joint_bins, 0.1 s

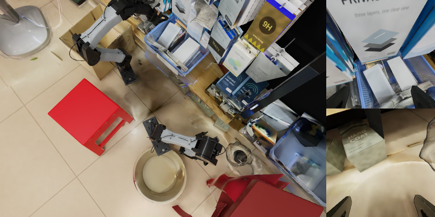R joints -49 145 27 70 -48 -29, 291 -372 48, 86 15 -49, 8 -98 -16, 92. L joints 19 52 64 -49 16 10, 275 276 455, 82 -1 -57, 0 -100 2, 92. Camera -43 -405 1304, 12 25 -96, 90 -43 0

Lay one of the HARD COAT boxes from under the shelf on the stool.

131 136 133 138 122 125 254 128 128 128 128 128 128 255
